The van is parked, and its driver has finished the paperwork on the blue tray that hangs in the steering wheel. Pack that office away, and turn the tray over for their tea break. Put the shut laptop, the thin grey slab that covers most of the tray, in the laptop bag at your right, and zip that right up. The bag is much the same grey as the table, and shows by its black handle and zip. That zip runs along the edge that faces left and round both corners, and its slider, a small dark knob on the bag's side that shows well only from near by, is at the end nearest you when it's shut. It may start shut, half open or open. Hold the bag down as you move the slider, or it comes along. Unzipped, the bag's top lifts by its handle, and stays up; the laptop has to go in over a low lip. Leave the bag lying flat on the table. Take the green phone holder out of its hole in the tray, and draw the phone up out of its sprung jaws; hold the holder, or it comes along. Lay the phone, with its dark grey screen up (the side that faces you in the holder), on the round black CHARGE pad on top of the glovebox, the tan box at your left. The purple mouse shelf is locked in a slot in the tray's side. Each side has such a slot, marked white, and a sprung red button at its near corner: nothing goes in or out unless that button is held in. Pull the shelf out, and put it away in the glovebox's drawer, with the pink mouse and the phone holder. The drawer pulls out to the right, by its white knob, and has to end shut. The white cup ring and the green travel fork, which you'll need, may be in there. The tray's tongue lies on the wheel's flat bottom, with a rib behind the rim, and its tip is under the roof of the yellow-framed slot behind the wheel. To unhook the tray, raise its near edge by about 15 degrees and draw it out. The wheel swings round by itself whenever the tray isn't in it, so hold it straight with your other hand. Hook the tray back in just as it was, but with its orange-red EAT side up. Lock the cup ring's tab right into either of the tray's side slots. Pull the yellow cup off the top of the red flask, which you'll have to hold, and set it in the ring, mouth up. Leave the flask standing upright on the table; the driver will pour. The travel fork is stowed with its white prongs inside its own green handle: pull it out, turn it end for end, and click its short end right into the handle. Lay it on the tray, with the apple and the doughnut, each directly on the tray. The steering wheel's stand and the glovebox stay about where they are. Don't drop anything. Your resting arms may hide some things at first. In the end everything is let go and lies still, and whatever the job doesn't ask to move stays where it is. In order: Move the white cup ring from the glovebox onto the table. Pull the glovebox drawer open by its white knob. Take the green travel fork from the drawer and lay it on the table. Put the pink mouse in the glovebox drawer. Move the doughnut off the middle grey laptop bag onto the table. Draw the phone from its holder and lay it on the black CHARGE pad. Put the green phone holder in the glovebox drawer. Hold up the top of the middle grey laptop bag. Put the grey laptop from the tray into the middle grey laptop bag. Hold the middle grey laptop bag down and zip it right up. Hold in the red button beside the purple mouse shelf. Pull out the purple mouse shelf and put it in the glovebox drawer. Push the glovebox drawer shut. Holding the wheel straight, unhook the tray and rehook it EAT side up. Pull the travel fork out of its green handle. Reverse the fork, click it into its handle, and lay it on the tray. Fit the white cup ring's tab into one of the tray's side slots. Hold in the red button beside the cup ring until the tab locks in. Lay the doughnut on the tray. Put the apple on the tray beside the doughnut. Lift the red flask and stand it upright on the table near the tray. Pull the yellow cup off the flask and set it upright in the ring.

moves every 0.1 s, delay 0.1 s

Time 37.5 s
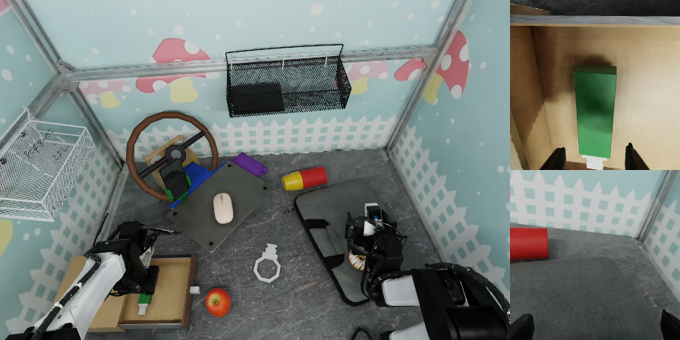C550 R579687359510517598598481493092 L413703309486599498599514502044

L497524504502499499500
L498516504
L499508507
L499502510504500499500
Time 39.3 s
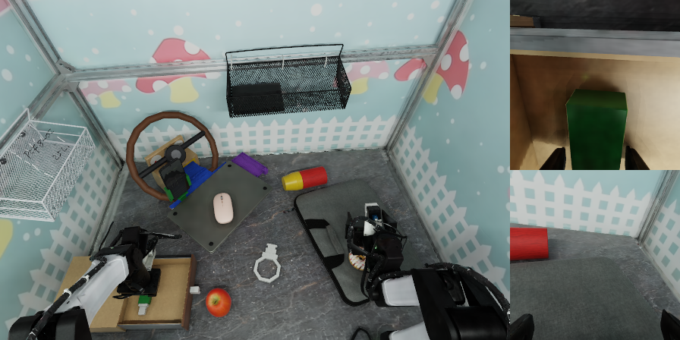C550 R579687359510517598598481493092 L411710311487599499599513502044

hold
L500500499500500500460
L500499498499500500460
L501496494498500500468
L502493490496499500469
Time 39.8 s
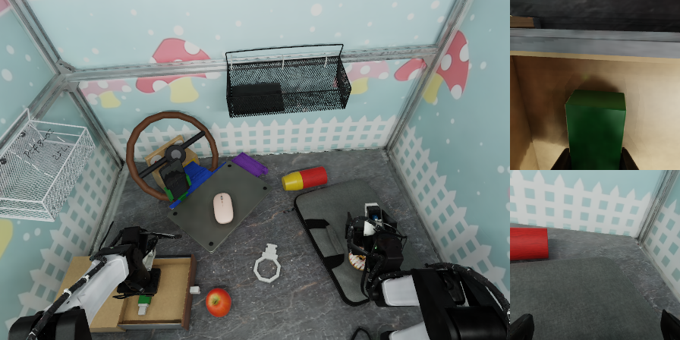C550 R579687359510517598598481493092 L411710311487599499599513502032

L505477487494499500469
L507462484494499499490
L510447488496502499490
L512441488496505500490
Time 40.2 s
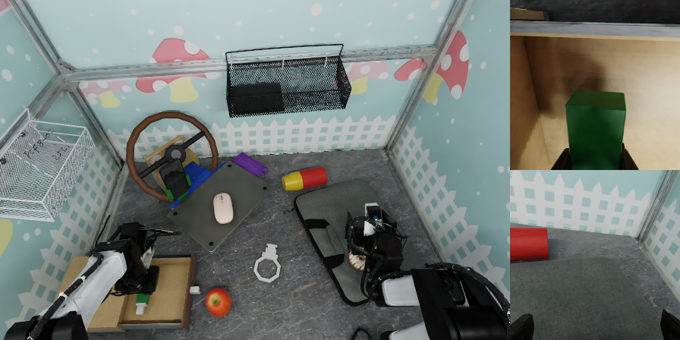C550 R579687359510517598598481493092 L412703310487599497599513502032

L525446492496518500490
L535453494496529500490
L544467495496539500490
L545476497496543500490
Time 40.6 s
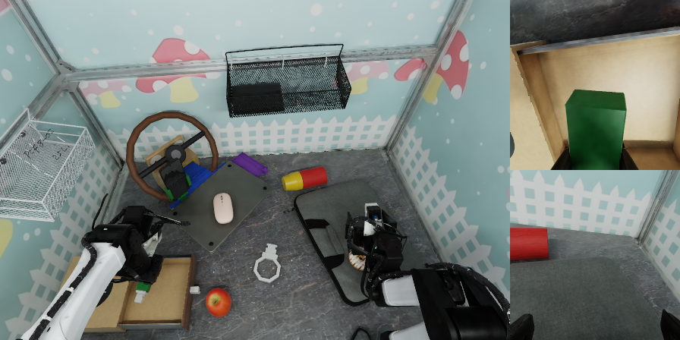C550 R579687359510517598598481493092 L421686313487599503597513482032

L545483498496545500490
L545485500496546500490
L545488501496547501490
L545490501496548501490
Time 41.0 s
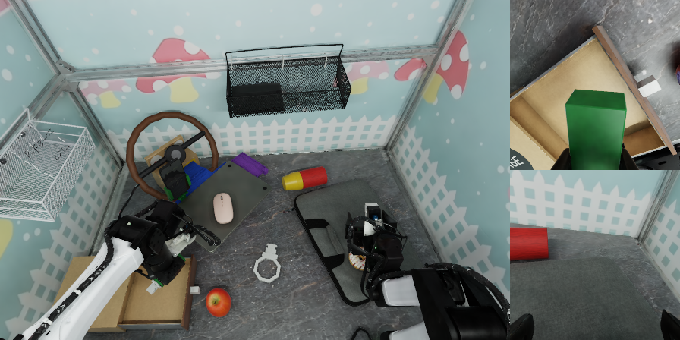C550 R579687359510517598598481493092 L438679314489599507578513438032

L544493499497548500490
L543495498497548500490
L542498496497548500490
L544500496498549500490
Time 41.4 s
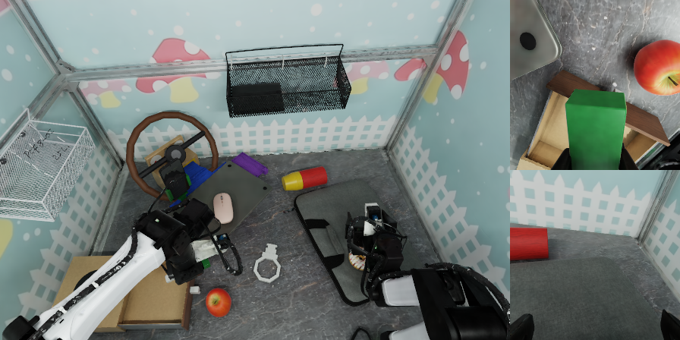C550 R579687359510517598598481493092 L453677314493599510539512408032

L543503495499549499490
L543505494499549499490
L543508493500549498490
L543511492500550498490
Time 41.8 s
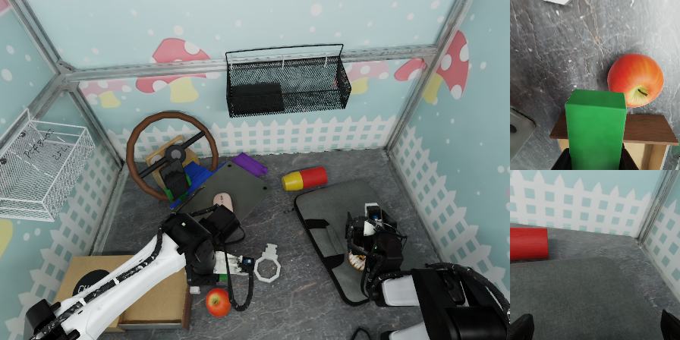C550 R579687359510517598598481493092 L466679310496599509490509401032

L542514490500550498490
L541517489499550498490
L541519487499550498490
L541520486499550498490
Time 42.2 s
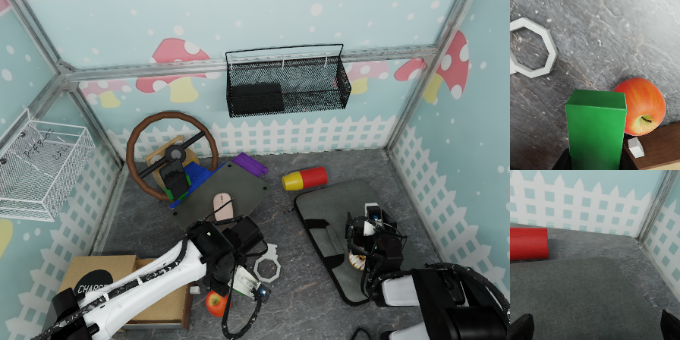C550 R579687359510517598598481493092 L478683307502600509444509418031

L542524486500547497490
L541529487500544497490
L532536491500532497490
L522542493499521498490
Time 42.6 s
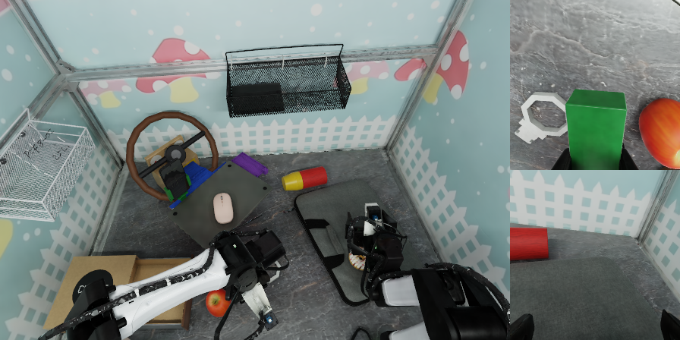C550 R579687359510517598598481493092 L490690303507599508413510451031

L510544494499511499490
L505543496499505499490
L499540493498503500490
L495538491497502502490
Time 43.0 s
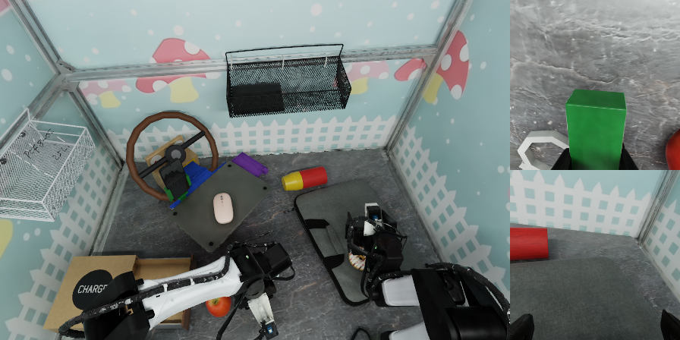C550 R579687359510517598598481493092 L493705302507600506408509462032

L496527492497501501490
L498516493497501500490
L500507494
L499505494
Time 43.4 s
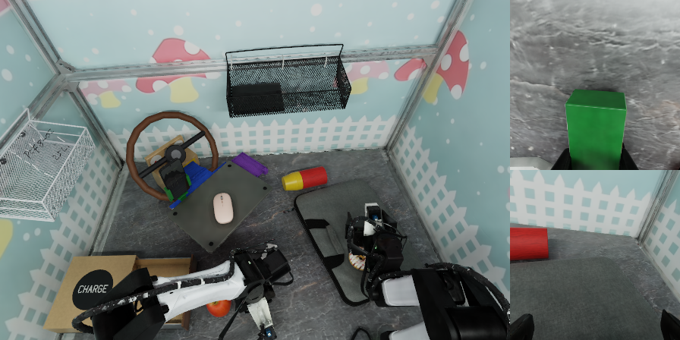C550 R579687359510517598598481493092 L492710301506600506408508462032

L497505493497501501490
L496505492497501501490
L496505493497501501490
L496504494
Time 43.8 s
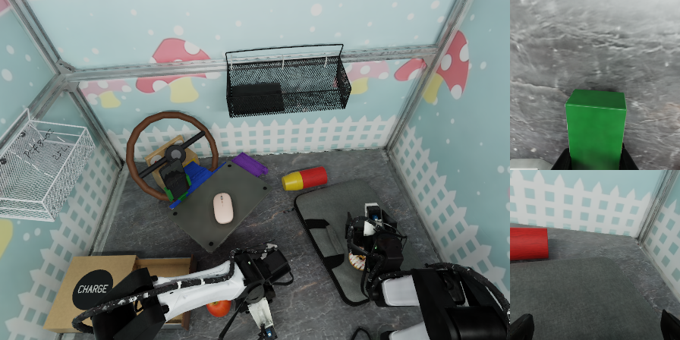C550 R579687359510517598598481493092 L492711301507600505408508462032

L498502496
L499501498
hold
hold
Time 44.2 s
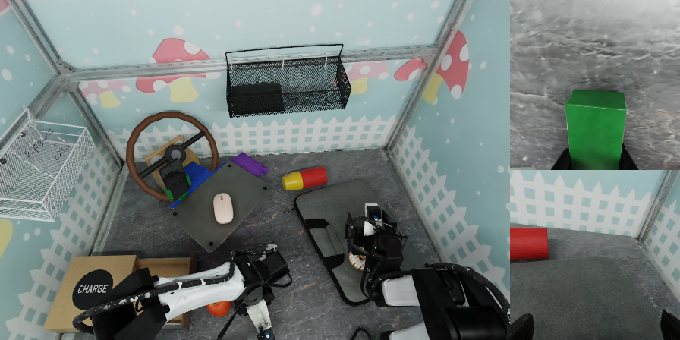C550 R579687359510517598598481493092 L492712300506600503407507463032

hold
L499500499500500501519
L497500498499500502519
L493492496498500503517
L490485494497499505500
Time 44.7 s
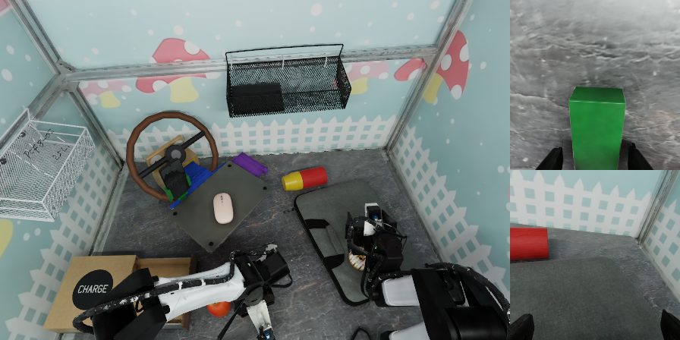C550 R579687359510517598598481493092 L491712299505600503407506463049

L491464495497497505500
L495444498498496503500
L500430508501483497500
L499427515503471493500
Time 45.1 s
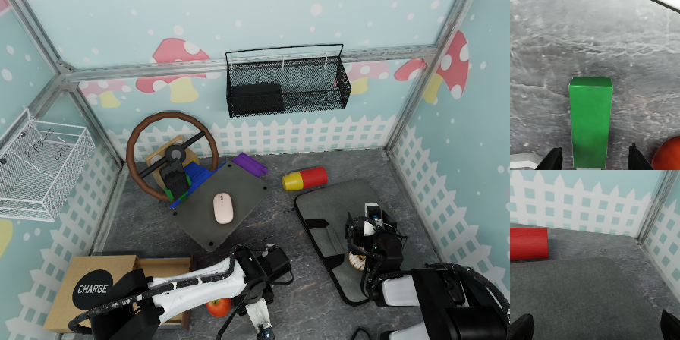C550 R579687359510517598598481493092 L491703299502600501408502462049

L495442522503457490500
L491457529503448489500
R499503500499500500500 L486470532502441488500
R499506499497499500500 L486472535502438487500
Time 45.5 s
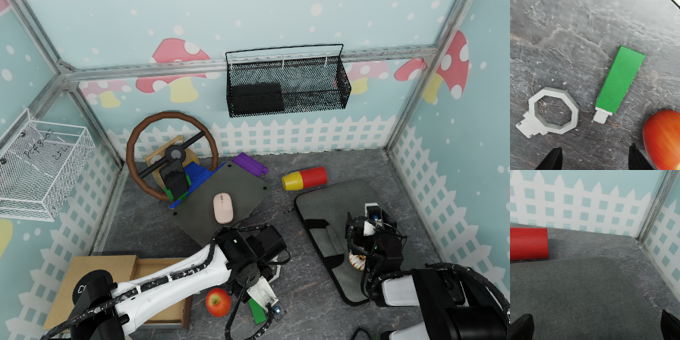C550 R579687359510517598598481493092 L491687305511599506429512431049

R496521493488495498500 L487470537504436485500
R493536487479492497500 L487468539505435485500
R490540467467484495500 L487468542507435485500
R488540450457478494500 L487468545508435485500
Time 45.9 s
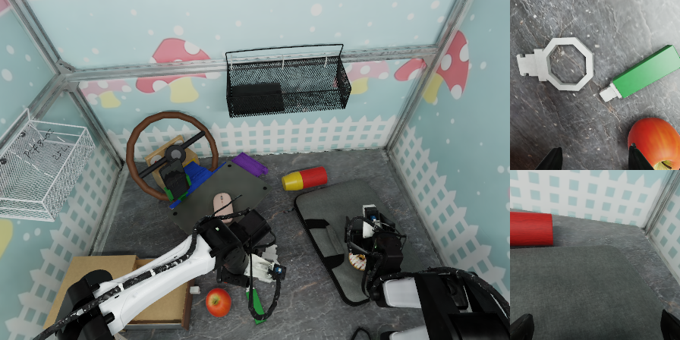C550 R577691357506528596598480499092 L487683314513598513482515403049

R490525441454473493500 L484469548509434485500
R489519437452470493500 L482469549510434485500
R491518432448469492500 L480470551510434485500
R492512427448468492500 L479472551510434485500
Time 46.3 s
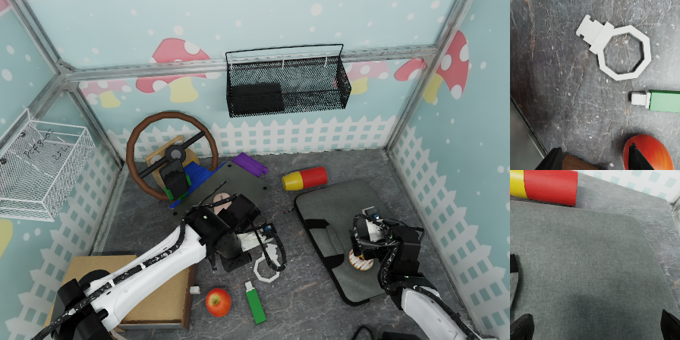C550 R578690347493554584595477523092 L482678326512596523542516411049

R493505426448468492500 L477476552510434486500
R494502426449469492500 L475482552508434487500
R494507437453472492500 L473485552507435488500
R494512447458475493500 L471485551507435488500
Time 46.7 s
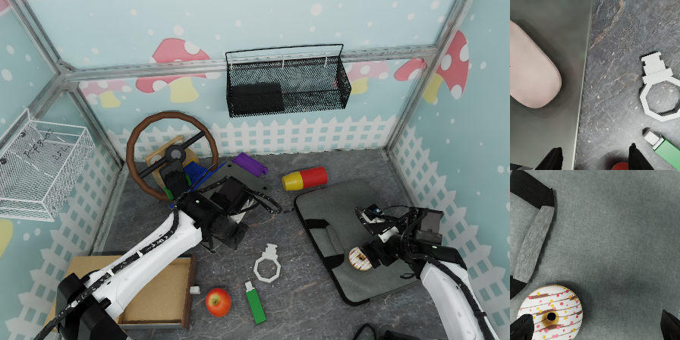C550 R579687334483586548581485556092 L477673342505594534591510460049

R493521467472484496500 L473487551508440489500
R492525486486492498500 L475488552509445489500
R492519490492496500500 L480501542507463494500
R494513489494497501500 L483513532505479499500
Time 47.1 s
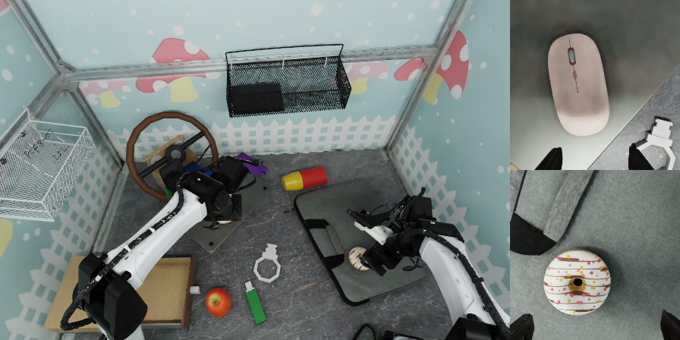C550 R577692329480594527574496568092 L472672357497593537600499510049

R497506491495498501500 L487512519504490502500
R497504491496499501500 L491505515505494502500
R497504491496499501500 L492499512505495502500
R497504491496499501500 L492496512505495502500
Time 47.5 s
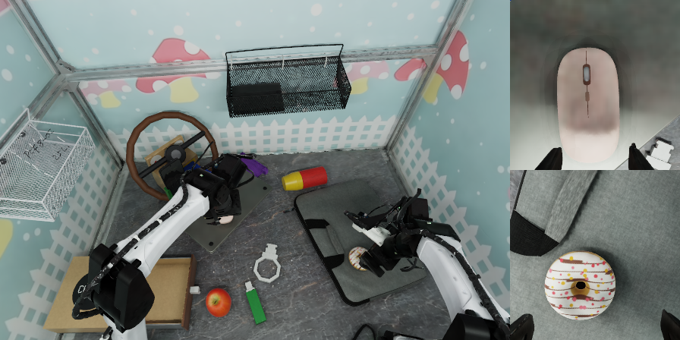C550 R577693329480594527574496568092 L470675359496593536599499515049

R497504490495499501500 L492497511505496502500
R497504490495499501500 L492497511505496502500
R497504491496499501500 L493497510504496502500
R497504492496499501500 L495498506503497502500
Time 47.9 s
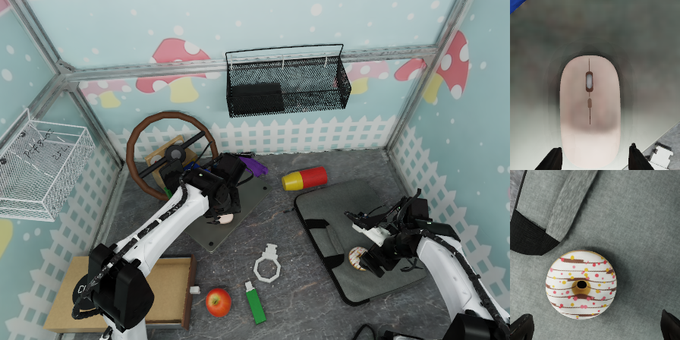C550 R577693329480595526574497568092 L469675360494592538599499517049

R498503494497499501500 L498499503
R498501497 L499499502
hold
hold
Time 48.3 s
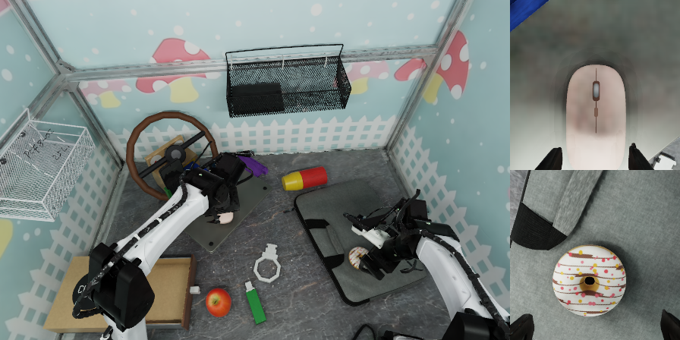C550 R576694327479595523573500568092 L468675362492591540598500519049

hold
hold
R499501504502500500500 L501499500500501500528
R499502507503501500500 L502499500500501500528
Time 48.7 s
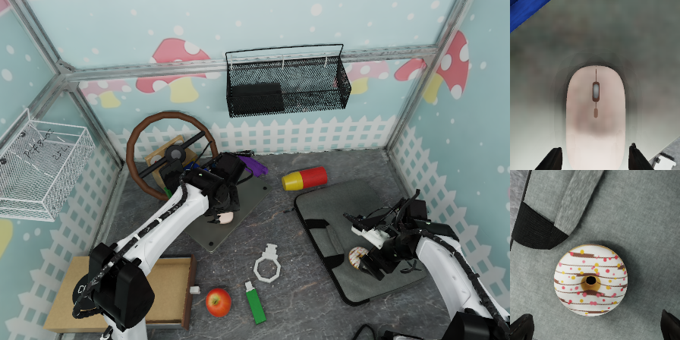C550 R576694327479595522573500568092 L468675362492591540598500519056

R497508510504501500500 L502503504501501499515
R495514512504501500500 L502508507
R494518512503502500500 L501515510
R494519513503503500500 L500523510500500499500
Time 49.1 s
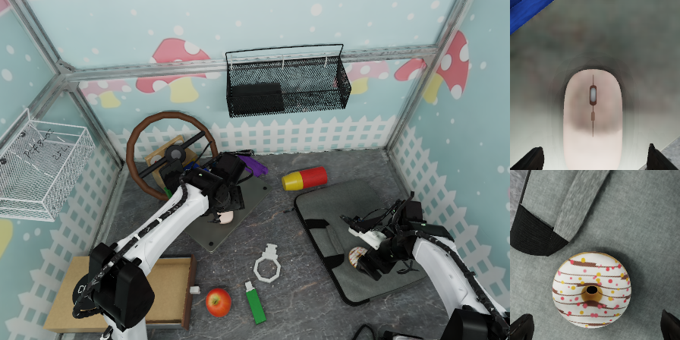C550 R575697328479595523572499570092 L469675363493591542598499519077

R494519510502503500500 L498528508498500500500
R494519506500502500500 L497529505497500501500
R497513505 L499519503
R501506506502502499500 L500511502
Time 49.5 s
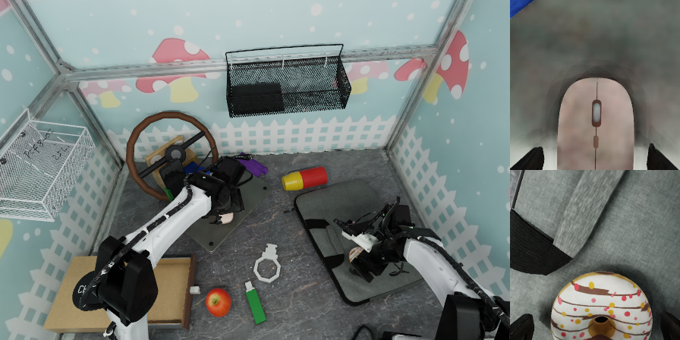C550 R572704328478595521571501570092 L467683365491591540598500521077

R502501506503503499500 L501504501
R503500505503503499500 L501503500
R503499504502503499500 L500503499
R503499504502502499500 L500503499
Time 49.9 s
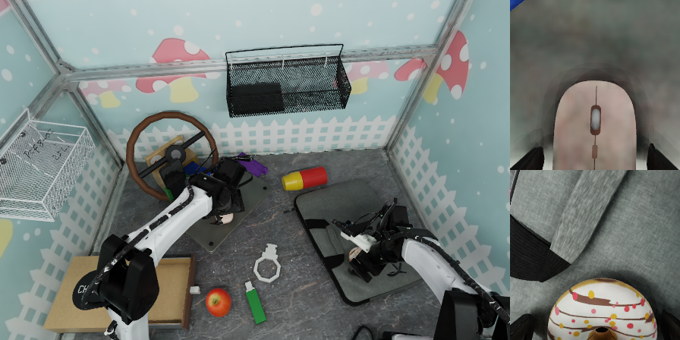C550 R571705329478595521571501570092 L468684366491591540598500521077

R502498504 L500503498
R502499503 L500502499
R502499502 L501502499
hold
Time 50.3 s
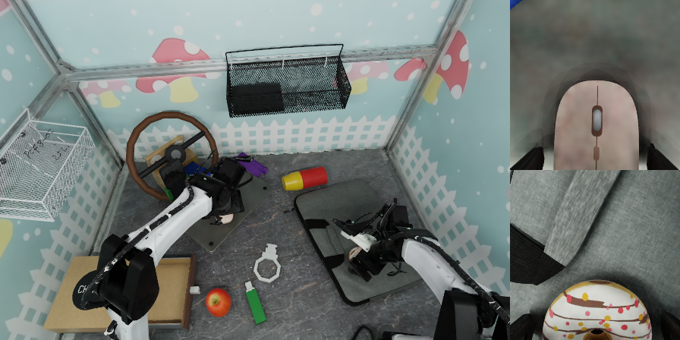C550 R572705330479595523572500569092 L467684366491591540598501520077

hold
hold
hold
hold
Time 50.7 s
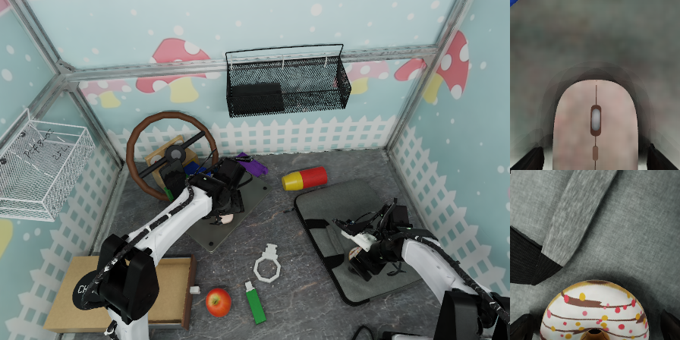C550 R572705330479595523572499569092 L468684365492591539598500520077

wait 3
R500500499500500500494 L500500500500500500494
R500500499500500500494 L500500500500500500494
R500500499500500500488 L500499500500500500488
R500500500500500500488 L500499500500500500488
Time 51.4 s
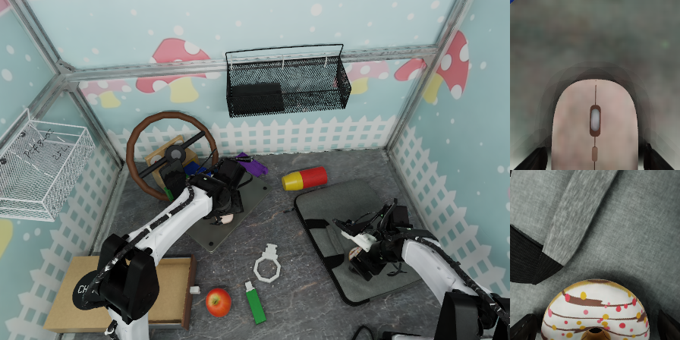C550 R572705330479595523572499569085 L468685365492592539598500520070

R500500500499500500488 L500500500500500500488
R500500500499500500488 L500500500500500500488
R500500500500500500488 L500500500500500500488
R500500500500500500488 L500499500500500500488
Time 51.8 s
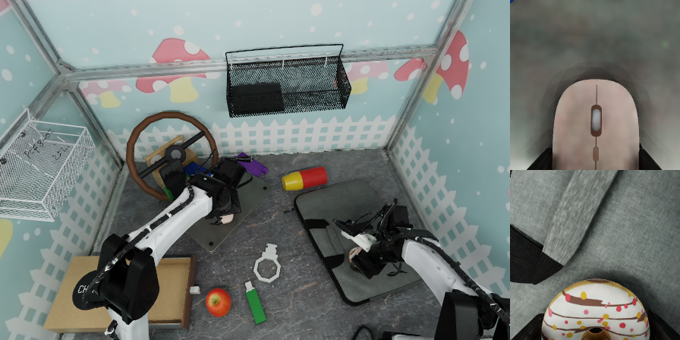C550 R572705330479595523572499569071 L468685365492592539598500520057

R500500500500500500494 L500500500500500500494
R500500500500500500494 L500499500500500500494
R500500500499500500494 L500500500500500500494
R500500500499500500504 L500499500500500500504
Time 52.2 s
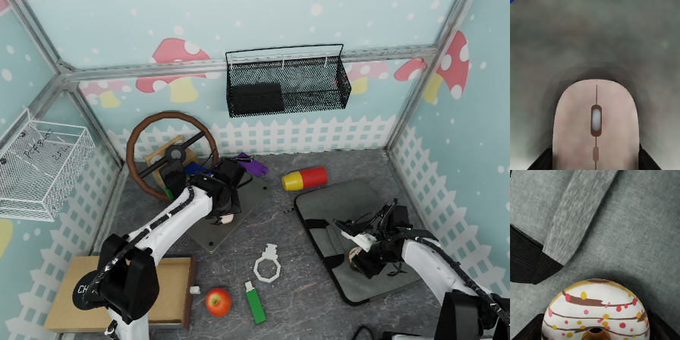C550 R572705330479595523572499569071 L468685365492592539598500520057

R499500497 L499500498
R499500494497500500500 L498500496498500501500
R500489489495501500500 L498490492498501501500
R500479485493502500500 L498479489497502502500
R492463482495502500500 L498464482498511501500
R484452482 L498450477501520500500
R465460474501500500500 L489455458504534499500
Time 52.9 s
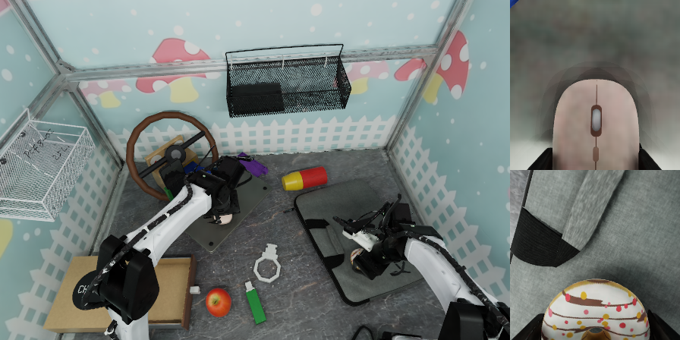C550 R570696326479596520573501569071 L467681362492593536599503513057

R451473467501500500500 L479460442506545498500
R441489460500499501500 L470475426504551498500
R440500460500500502500 L471483427503553498500
R440510461500500502500 L476491432504556497500
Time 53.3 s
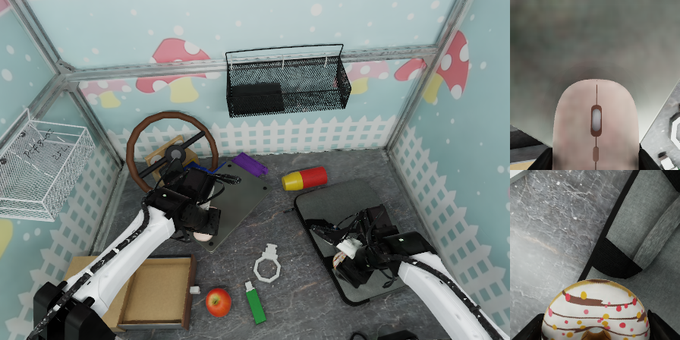C550 R552688317477595522565498576071 L457673343507593535597501478057

R439514465501500503500 L479496433504557497500
R438519469503499504500 L479503436505558498500
R438522472503498505500 L480507438505559498500
R451527482503498505500 L481513444506559499500
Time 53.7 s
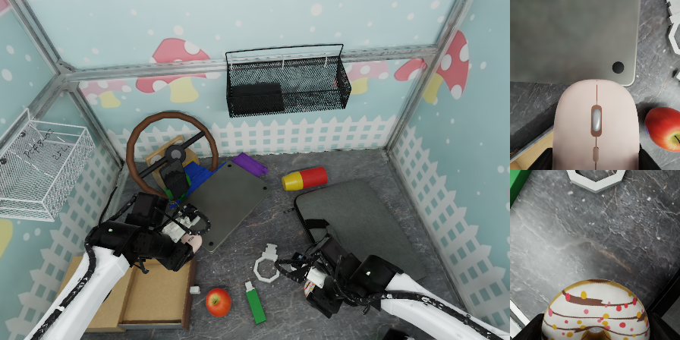C550 R532694302474595517554500584071 L444673323524593529576501435057

R464530491503499505500 L482517449506559499500
R479528501504501505500 L482522453506558499500
R485526505504501504500 L482524457505556499500
R490525506504501504500 L483528463504549498500
